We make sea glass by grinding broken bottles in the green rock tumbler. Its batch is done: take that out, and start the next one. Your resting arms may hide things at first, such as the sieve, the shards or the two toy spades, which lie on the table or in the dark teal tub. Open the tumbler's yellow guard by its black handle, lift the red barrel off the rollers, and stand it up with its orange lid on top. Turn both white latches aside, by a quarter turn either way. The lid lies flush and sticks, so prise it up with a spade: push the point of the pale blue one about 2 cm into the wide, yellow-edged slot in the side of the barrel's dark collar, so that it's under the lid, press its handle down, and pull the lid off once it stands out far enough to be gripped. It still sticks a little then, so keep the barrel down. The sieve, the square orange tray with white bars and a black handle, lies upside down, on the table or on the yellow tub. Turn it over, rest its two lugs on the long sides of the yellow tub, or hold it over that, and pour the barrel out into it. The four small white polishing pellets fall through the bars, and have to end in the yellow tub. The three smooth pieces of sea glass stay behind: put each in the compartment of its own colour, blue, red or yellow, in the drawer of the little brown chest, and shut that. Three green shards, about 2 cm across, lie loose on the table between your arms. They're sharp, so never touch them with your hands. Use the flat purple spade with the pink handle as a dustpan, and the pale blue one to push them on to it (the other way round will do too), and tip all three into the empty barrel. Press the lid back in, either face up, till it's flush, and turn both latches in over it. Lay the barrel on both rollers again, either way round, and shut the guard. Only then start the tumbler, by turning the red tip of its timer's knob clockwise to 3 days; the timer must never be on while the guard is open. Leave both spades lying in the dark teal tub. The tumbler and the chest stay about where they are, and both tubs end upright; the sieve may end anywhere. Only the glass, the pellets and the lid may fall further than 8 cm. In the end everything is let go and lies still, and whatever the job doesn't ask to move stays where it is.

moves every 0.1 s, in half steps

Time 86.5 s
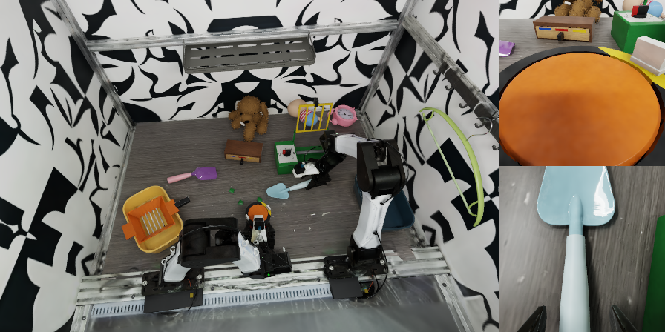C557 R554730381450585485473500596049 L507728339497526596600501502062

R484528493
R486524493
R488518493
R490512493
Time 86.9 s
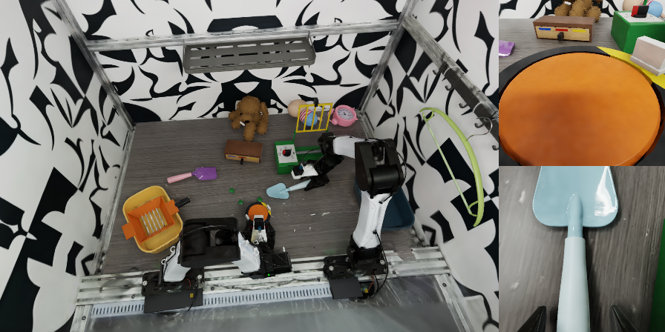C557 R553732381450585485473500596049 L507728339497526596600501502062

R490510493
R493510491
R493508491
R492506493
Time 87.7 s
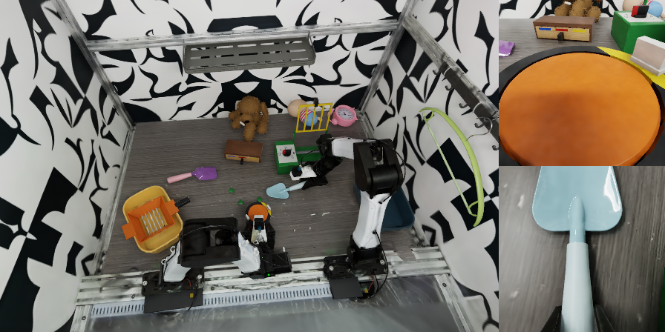C557 R552733380450585485474501596023 L507728339497526596600501502062

R502500500500500498478
R502500500500500498478
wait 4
R502470500
R502442498
R505414490507490488490
R505390488515484481490
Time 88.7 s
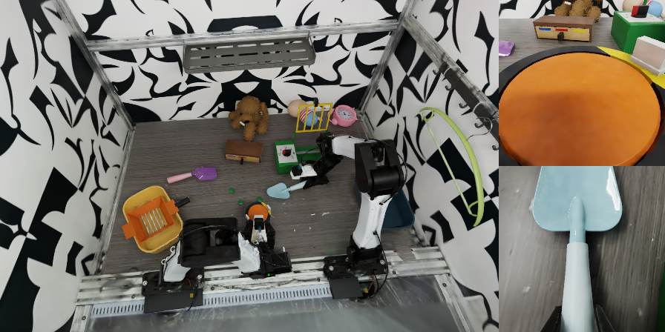C557 R552729379453587484472503596023 L507728339497526596600501502062

R507382480520476473490
R514390471518472467490
R523402464517470463490
R527408462517468461490
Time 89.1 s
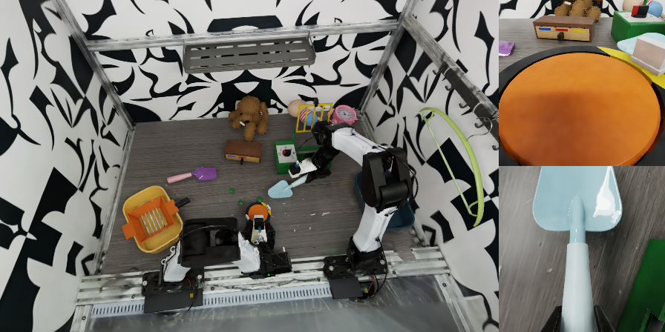C557 R552714376469594488460499592023 L507728339497526596600501502062

R521416459517470463490
R515424461516472467490
R506450468512480477490
R502470478507488484490
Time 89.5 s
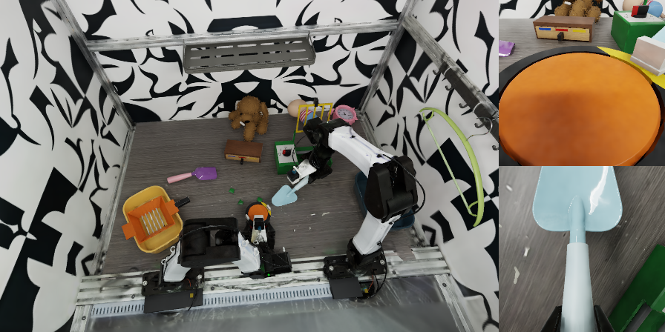C557 R551706370484598490448500585023 L507728339497526596600501502062

R499484488507496492490
R496486494506498496490
R492488493506500498490
R493490491
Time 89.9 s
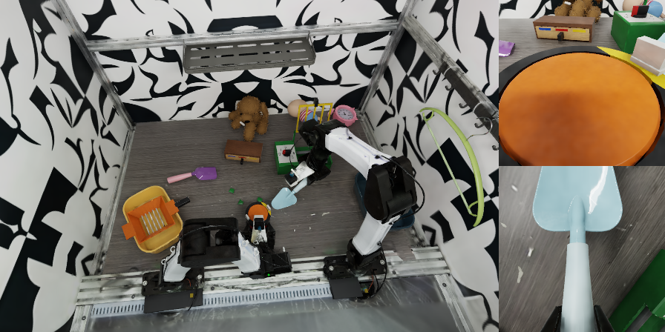C557 R550706368487599490446502584023 L507728339497526596600501502062

R491490491506502500490
R494488496506502502490
R498486502508502503490
R502484504508502503490
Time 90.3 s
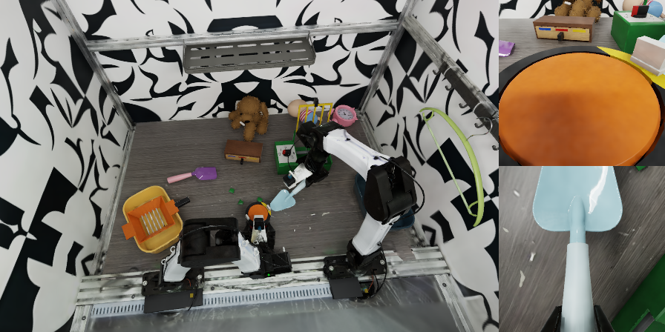C557 R549707367488599489446503584023 L507728339497526596600501502062

R502484504508500503490
R502484504508500503490
R502484504508500503490
R502486502506500502490
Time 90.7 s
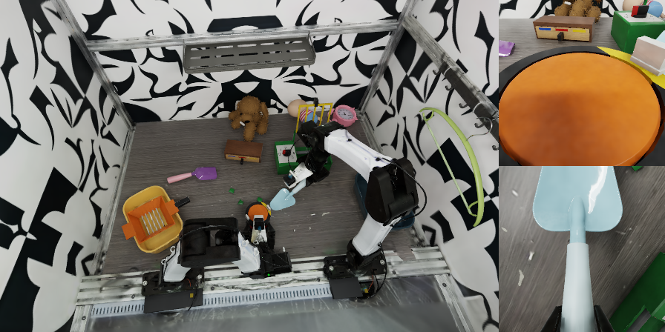C557 R549705367487599491447500585023 L507728339497526596600501502062

R502492502
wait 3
R496502500496500500490
R488500497492500499490
R486500497490502499490
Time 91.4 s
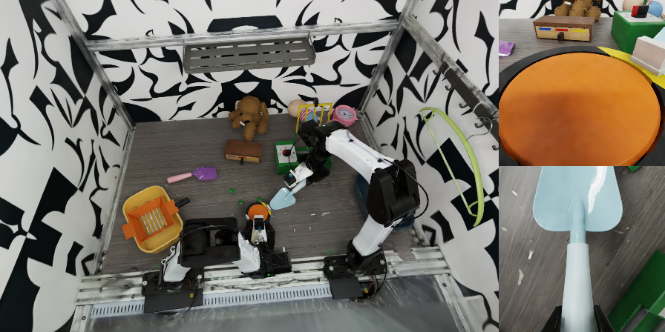C557 R549704367487599492447500585023 L507728339497526596600501502062

R482500495490500499490
R479502490492500499490
R481502489492500499490
R484502493494502500490
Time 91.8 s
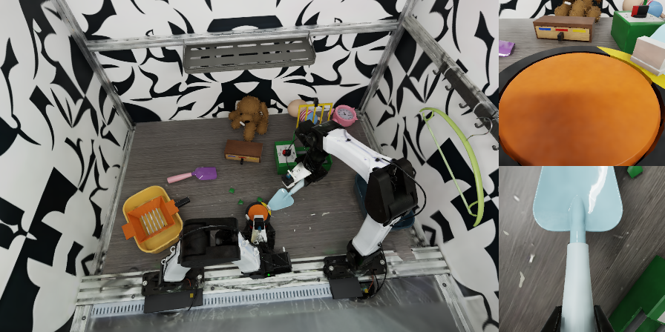C557 R547704366487599491446501584023 L507728339497526596600501502062

R490502495494502502490
R492502497494502502490
R492502497494500502490
R492502497
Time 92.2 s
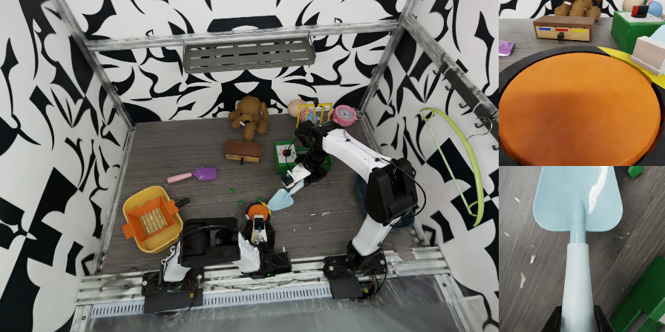C557 R547705366487599490447502585023 L507728339497526596600501502062

R492500497
R492500497
R494498498
R496500498
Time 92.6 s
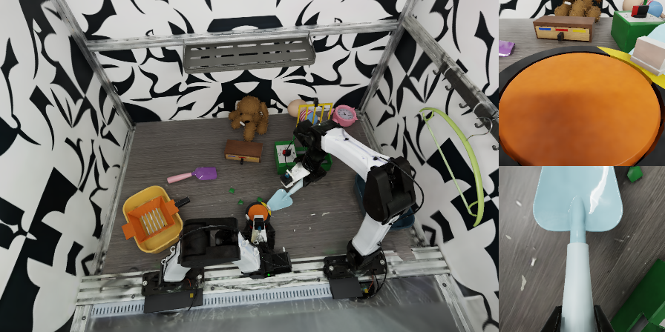C557 R546705366487598488447503585023 L507728339497526596600501502062

hold
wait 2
R496498496
R491496489502502500490
R487496487
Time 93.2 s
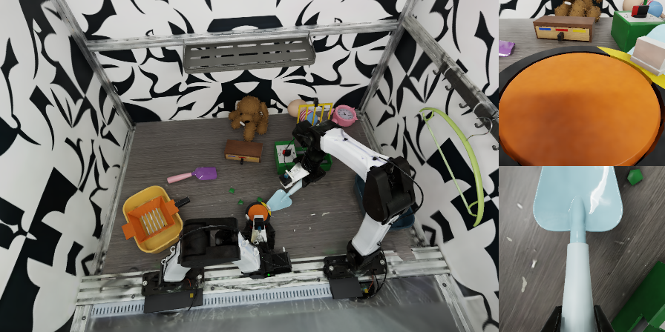C557 R545705366487598488447503585023 L507728339497526596600501502062

R485498485
R479498482
R475500480
R475500480500500506490
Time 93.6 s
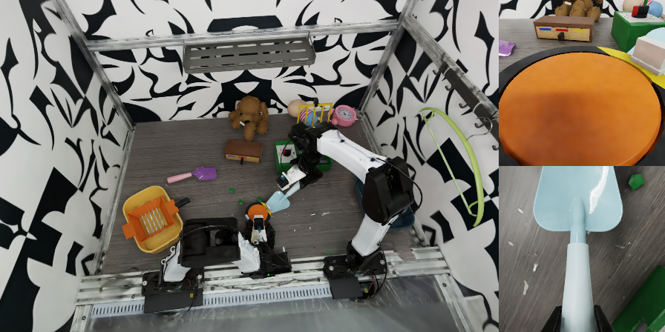C557 R543705364489599488447504585023 L507728339497526596600501502062

R481502485500502506490
R485502489502502506490
R485504489502502506490
R489502491
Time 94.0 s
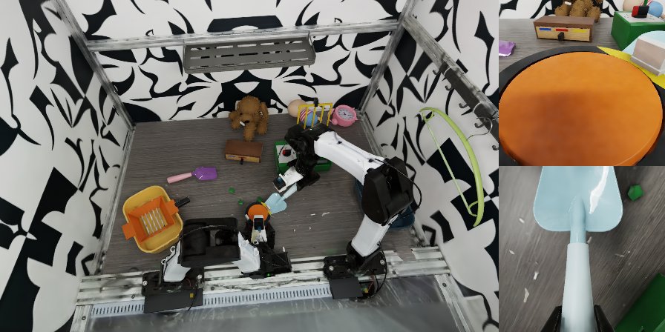C557 R540705362488598488447504585023 L507728339497526596600501502062

R496502494
R498500494
R498500494
R498500494
R498500494
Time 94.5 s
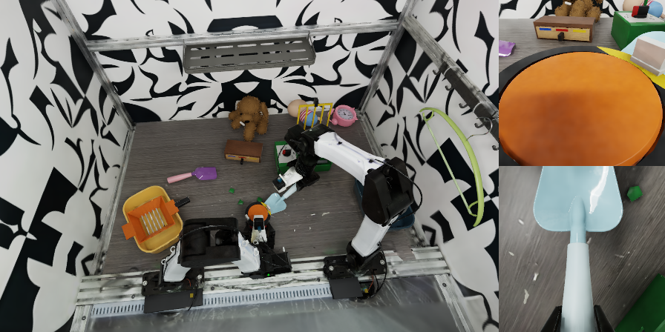C557 R540705362487598488448503585023 L507728339497526596600501502062

R498500496
hold
hold
hold
